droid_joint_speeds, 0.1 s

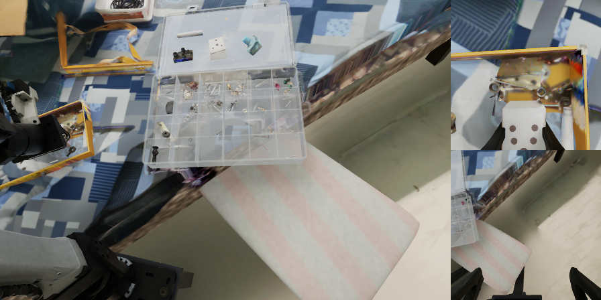R joints -12 77 98 -83 -6 -10, 278 -273 325, 47 0 -88, -1 -100 -1, 93. L joints 49 91 39 -12 10 17, 238 460 32, 42 22 -88, 49 -87 2, 34. Camera 54 -6 559, 37 17 -91, 20 -97 -10

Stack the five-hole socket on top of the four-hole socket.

[0.00, 0.00, 0.00, 0.00, 0.00, 0.00, 0.00, -0.25, -0.31, 0.54, -0.86, -0.07, -0.14, 0.68]
